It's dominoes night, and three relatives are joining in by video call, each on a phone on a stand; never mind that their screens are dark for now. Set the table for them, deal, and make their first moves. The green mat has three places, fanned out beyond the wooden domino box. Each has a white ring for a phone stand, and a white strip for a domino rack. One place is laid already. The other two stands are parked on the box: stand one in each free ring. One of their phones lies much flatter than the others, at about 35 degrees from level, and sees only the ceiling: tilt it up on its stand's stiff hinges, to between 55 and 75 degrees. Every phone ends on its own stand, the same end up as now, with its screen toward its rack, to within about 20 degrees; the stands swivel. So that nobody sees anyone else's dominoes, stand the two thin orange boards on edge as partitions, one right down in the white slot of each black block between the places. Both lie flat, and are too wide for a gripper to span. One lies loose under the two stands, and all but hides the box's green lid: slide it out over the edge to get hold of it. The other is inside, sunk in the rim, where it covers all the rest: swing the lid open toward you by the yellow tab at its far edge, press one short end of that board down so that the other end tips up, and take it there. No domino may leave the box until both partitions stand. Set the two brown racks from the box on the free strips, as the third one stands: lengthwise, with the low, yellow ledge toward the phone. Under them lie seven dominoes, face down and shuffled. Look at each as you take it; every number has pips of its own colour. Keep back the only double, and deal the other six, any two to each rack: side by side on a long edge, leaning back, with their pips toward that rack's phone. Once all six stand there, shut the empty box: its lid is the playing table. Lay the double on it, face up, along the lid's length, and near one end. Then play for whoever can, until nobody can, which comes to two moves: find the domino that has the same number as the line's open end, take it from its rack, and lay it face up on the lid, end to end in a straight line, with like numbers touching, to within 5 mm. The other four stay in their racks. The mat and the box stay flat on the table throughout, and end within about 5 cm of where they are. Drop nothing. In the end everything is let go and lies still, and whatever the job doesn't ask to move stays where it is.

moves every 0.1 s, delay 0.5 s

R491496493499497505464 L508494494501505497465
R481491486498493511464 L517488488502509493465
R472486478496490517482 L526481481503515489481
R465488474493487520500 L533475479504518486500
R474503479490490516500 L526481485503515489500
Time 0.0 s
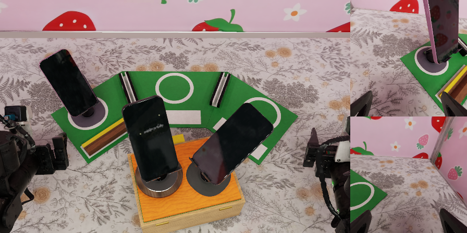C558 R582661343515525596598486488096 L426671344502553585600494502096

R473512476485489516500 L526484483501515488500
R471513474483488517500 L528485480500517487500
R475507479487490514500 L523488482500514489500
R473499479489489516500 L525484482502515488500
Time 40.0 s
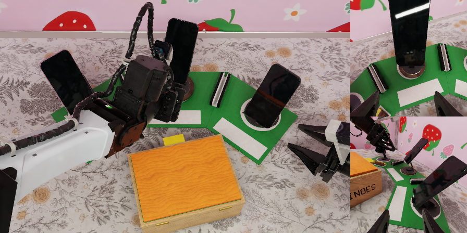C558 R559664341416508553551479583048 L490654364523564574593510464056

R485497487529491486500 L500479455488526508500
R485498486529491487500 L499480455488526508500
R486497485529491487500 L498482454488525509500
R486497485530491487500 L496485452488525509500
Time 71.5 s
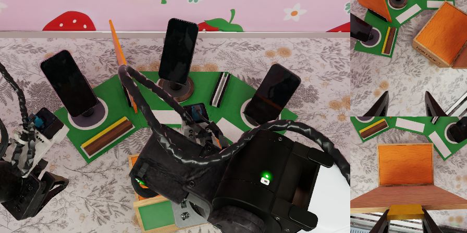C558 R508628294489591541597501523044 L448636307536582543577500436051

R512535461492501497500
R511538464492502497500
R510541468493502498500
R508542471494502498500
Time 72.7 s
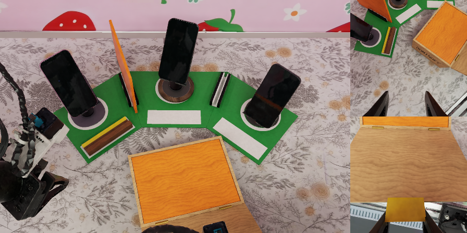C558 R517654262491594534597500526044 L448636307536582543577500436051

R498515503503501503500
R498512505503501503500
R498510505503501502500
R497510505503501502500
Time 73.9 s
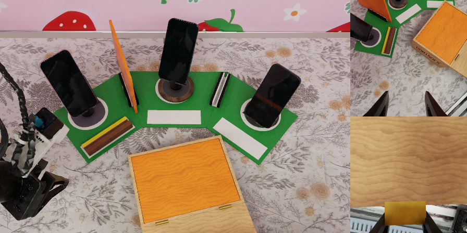C558 R518668259492594533597500525044 L448636307536582543577500436051

R497500507504501503500
R498500507504501502500
R498500507504501502500
R498500507503501502500
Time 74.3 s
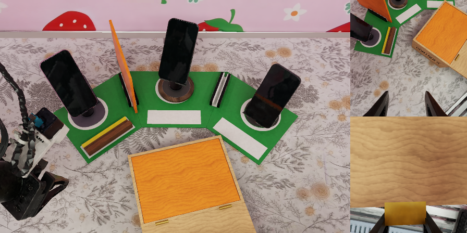C558 R518670258492594533597500525044 L448636307536582543577500436051

R499500504503501502518 L504502499506505503500
R500500500503501502518 L509504498511511505500
R500489496502500508511 L512507497516515508500
R499478493500500513500 L513511498518516510500
R498464491499499517500 L512511501520516511500
R497455491498499519500 L512509504521516511500
R501457505498496511500 L511507505522516510500
R502458518498492504500 L512507506522516510500
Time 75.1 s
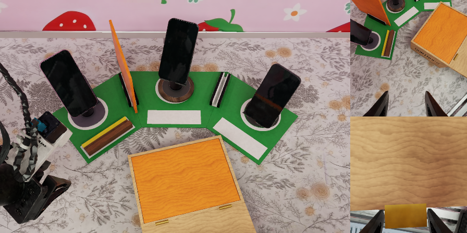C558 R517670259491593535597500523061 L451636306538580546571506430051

R504467531499488498500 L511506506521515510500
R507476535498483494500 L511505506519514509500
R508483529497480493500 L508503507517511508500
R505487528496476494460 L508504506516511507500
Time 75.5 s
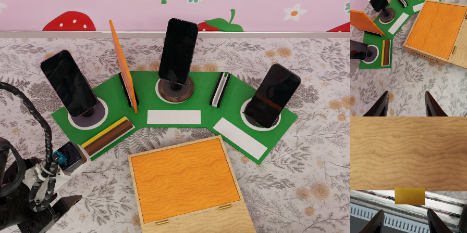C558 R517658257475591533596517524061 L456640303541574553554527420051

R502489529496474495460 L508504505516511507500
R499492530496474496460 L509505504516511507500
R496496531496473496478 L509505504516511507500
R494498532496472497492 L509505504517511507500
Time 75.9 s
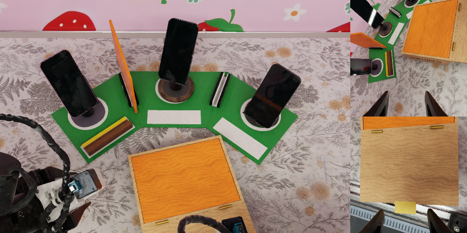C558 R520652271480593531595511529052 L459642303545568558539544419051

R492497531497473499500 L508504504516511507500
R490497533497473501500 L509503503516511507500
R488497535498473502500 L509503503516511506500
R488498536498474502500 L509504503516511506500
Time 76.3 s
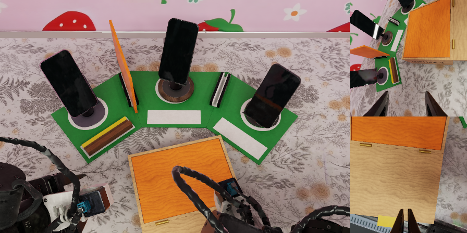C558 R523652284485596524590503542000 L462643302548563561526556422051

R488499538499474502500 L509504502516511506500
R488499539499475503500 L510503502516512506500
R489500540499476503500 L511502501516512506500
R489501540499477503500 L511502501516512506500
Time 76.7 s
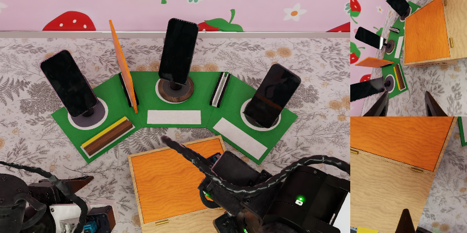C558 R524655296488598516582500557000 L464644302552557563513568428051

R490503540499477503500 L512503500516513506500
R491502536499479503500 L511503499515513505500
R492506529500481503500 L513504498517515506500
R492508523500483503500 L515503497519517506500
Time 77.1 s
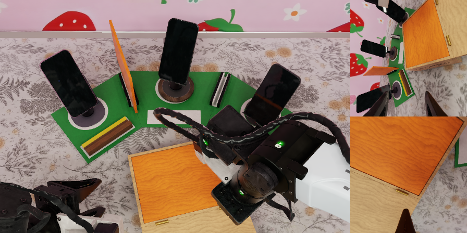C558 R525658310491599511571499570000 L466646302556553564501577436051

R491504513500487504500 L513502498516513505500
R490498508501491505500 L513502498516514505500
R489492504502493507500 L515502498518516506500
R489490503502495507500 L517506498519518507500
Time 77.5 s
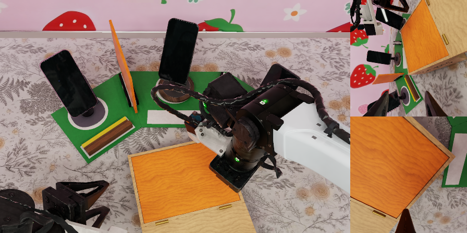C558 R525662321492599508561499579000 L468647301560549564490583446051

R490491503501496507500 L517508497519517508500
R490491502501496507500 L515505498516514505500
R491491502501497506500 L513502499514511503500
R494492502501498504500 L512501501511509502500
